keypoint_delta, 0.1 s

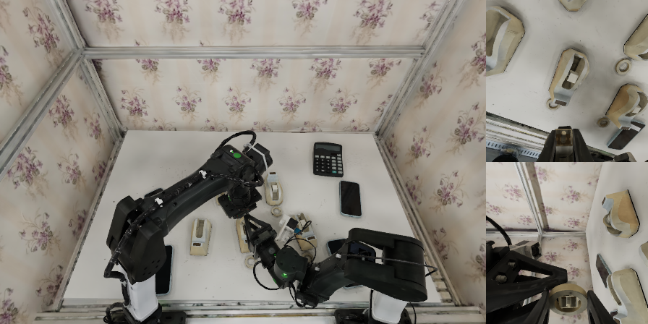R 22 713 370, -52 1 86, 1 100 -1, 36. L 3 703 393, 7 100 6, 85 -9 52, 17. Camera 870, 1 77 64, 100 -1 0

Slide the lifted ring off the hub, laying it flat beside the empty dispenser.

R501500499499511499499490500 L502501499494502489509500499
